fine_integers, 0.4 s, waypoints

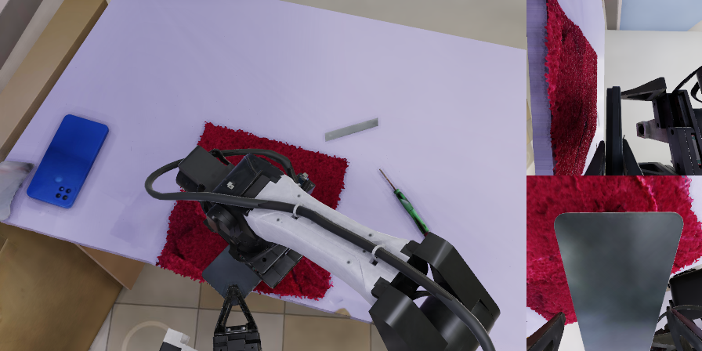R 214 11 75, -2 -2 -100, -70 -71 3, 92. L 148 41 61, 100 7 0, 0 2 100, 13. Camera -6 2 946, 36 -1 -93, -2 -100 0
21382,1149,7517,28816,-11840,-143,9174,14848,4074,6137,11623,12732,12458,1296

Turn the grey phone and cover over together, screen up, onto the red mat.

21329,1091,6409,28737,-11890,-182,9151,14852,4179,6158,11630,12725,12471,0
